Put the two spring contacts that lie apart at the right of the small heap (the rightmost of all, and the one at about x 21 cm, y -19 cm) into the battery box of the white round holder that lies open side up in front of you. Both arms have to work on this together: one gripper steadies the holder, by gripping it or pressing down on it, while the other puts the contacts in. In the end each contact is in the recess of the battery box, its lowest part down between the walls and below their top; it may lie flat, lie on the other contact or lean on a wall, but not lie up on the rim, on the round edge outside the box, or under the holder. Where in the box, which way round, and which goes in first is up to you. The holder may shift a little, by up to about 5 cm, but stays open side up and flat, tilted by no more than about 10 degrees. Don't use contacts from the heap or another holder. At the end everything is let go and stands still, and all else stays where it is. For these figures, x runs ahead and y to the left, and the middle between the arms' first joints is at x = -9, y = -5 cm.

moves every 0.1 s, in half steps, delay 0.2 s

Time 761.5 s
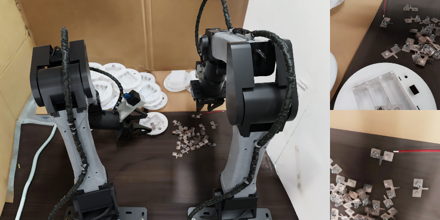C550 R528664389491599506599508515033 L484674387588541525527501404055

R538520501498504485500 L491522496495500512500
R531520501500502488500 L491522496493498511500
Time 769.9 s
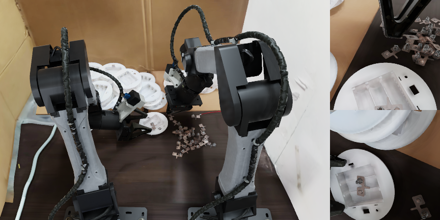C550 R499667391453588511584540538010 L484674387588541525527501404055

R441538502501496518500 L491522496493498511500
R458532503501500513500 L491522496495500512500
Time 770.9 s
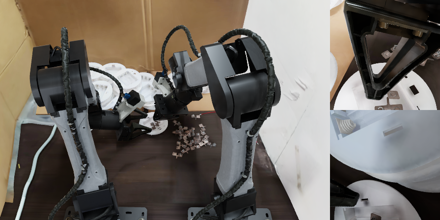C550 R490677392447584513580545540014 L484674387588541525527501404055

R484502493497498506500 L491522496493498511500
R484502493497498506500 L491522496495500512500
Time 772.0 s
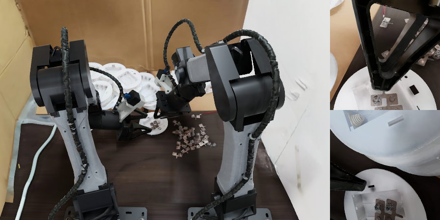C550 R494667393446583513580546539020 L484674387588541525527501404055

R534432487498494504509 L502462499500500493500
R527440487499494505505 L500434500499500494500
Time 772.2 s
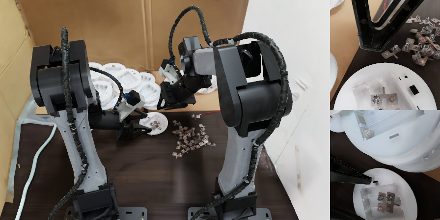C550 R497663393446583513580547538026 L484674387588541525527501404055

R514450485500492504500 L500420500499500494500
R509454488501494506500 L484412505503498498500
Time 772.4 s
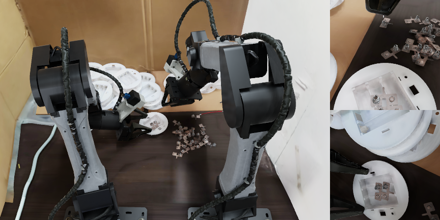C550 R500660393446583512580546538030 L484673386588541524527498404055

R505458493503494505500 L472422504504498502500
R502458496504496507500 L468436500500498504500
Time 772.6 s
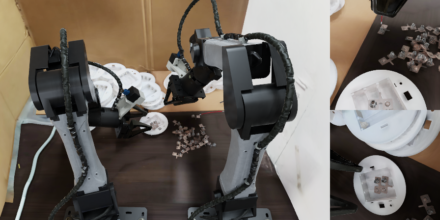C550 R502658391446584510580547538031 L483667387588541525528499404055

R502460499506496506500 L470446496499500505500
R498462501507496508500 L480456493
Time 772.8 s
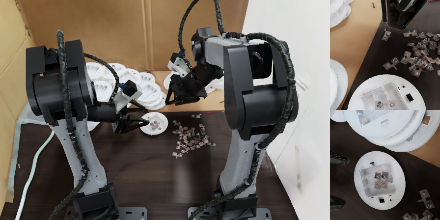C550 R503658391446584510580547538031 L481663387587542525529499404055

R497464502507496508500 L483458494500502504500
R495466503507496508500 L485460495
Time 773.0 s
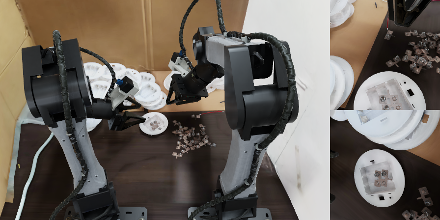C550 R503657391446584509580547538031 L479662387587543525528498404055

R493466504507496508500 L484458500505502504500
R493468504506498506500 L482458501506500506500
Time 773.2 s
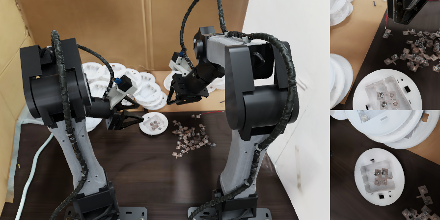C550 R503657391446584509579547538031 L478661386586545523528496404055

R493468504506498506500 L482458501506500506500
R493470504506498506500 L482460501506500506500
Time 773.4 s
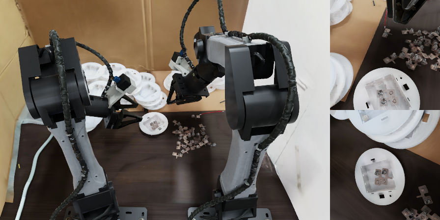C550 R503657391446583509579547539031 L478660386586545523527496404055

R493470504506498506500 L488464503505500504500
R493470504506498506500 L492468502
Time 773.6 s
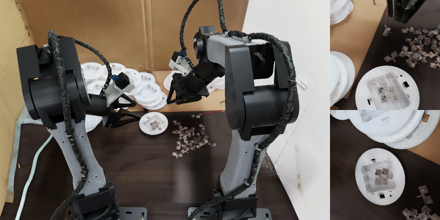C550 R503657391446584509579547538031 L477659386585547523527497404055

R493470504506498506500 L496470500
R493470504506498506500 L495470503507498500500
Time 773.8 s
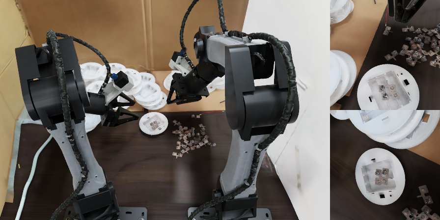C550 R503657391446584509579547538031 L476659386585548522527496404055

R493470504506498506500 L496470505507498500500
R493470504506498506500 L496472505509498499500
